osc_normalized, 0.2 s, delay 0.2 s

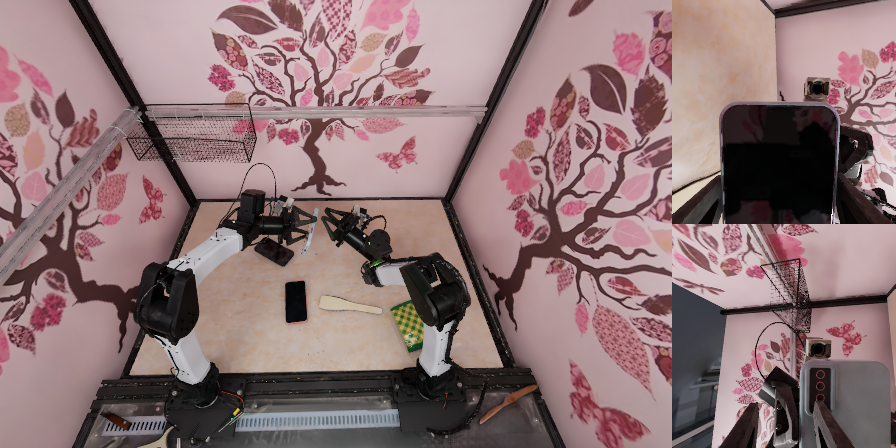R 424 -32 266, 58 76 28, 5 31 -95, 37. L 408 26 231, 18 -93 -32, -3 -33 94, 74. Camera -127 -41 893, 64 -2 -77, -3 -100 0

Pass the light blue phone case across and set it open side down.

[0.000, 0.000, 0.000, 0.000, 0.000, 0.000, 0.39, -0.034, -0.046, 0.000, 0.000, 0.000, -0.029, -0.37]
